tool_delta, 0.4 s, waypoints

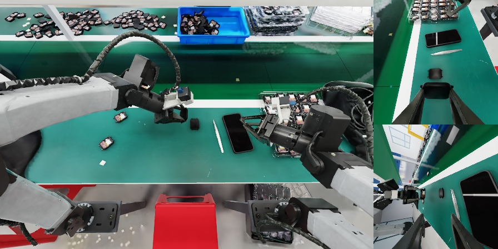R 192 439 211, -72 41 57, 50 86 1, 47. L -14 463 255, 74 67 2, 0 3 -100, 44. Camera 562, 1 91 42, 100 -1 0

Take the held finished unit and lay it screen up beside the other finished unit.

R521544445456504487501 L463506515496454497456
